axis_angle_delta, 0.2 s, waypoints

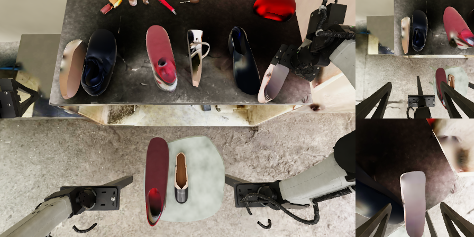R 447 -411 108, 28 -23 -93, -53 -84 5, 93. L 268 351 314, 45 0 -89, -1 -100 -1, 94. Camera 135 2 638, 23 -1 -97, -2 -100 1

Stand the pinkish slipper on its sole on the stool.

right position: 1.1 0.0 -0.6; rotation: 0.24 -0.83 0.50 2.2; gripper: 9.4
left position: 0.0 0.0 0.0; rotation: -0.52 0.77 0.36 0.1; gripper: 9.4
